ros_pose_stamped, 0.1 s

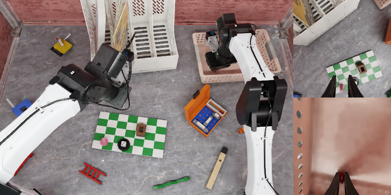R 528 -258 16, 12 5 -99, 29 -96 -1, 9. L 334 83 190, 39 -20 -90, -49 -87 -2, 20. Camera 12 -6 847, 42 1 -91, 2 -100 -1
right_pose: {position: {x: 0.5283, y: -0.2580, z: 0.0160}, orientation: {x: -0.987, y: -0.146, z: -0.063, w: 0.014}}
right_gripper: {position: 0.0088}
left_pose: {position: {x: 0.3343, y: 0.0832, z: 0.1901}, orientation: {x: 0.943, y: -0.248, z: 0.218, w: 0.049}}
left_gripper: {position: 0.0201}

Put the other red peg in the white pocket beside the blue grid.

right_pose: {position: {x: 0.5171, y: -0.2581, z: 0.0533}, orientation: {x: -0.984, y: -0.166, z: -0.069, w: 0.010}}
right_gripper: {position: 0.0000}
left_pose: {position: {x: 0.3343, y: 0.0832, z: 0.1902}, orientation: {x: 0.943, y: -0.248, z: 0.218, w: 0.049}}
left_gripper: {position: 0.0220}
